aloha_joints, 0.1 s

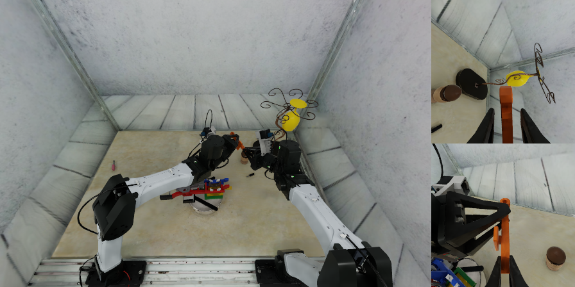R joints 3 72 48 3 -36 3, 376 -184 258, 73 62 -29, 57 -78 -25, 9. L joints -49 117 92 14 -15 -76, 432 -139 267, 81 -56 -18, -3 -34 94, 26. Camera -55 -55 792, 66 -1 -75, -1 -100 0
[-0.861, 2.036, 1.599, 0.249, -0.258, -1.321, 0.26, 0.053, 1.251, 0.839, 0.051, -0.623, 0.060, 0.09]

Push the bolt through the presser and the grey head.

[-0.874, 1.922, 1.472, 0.254, -0.263, -1.329, 0.27, 0.053, 1.251, 0.839, 0.051, -0.623, 0.060, 0.00]
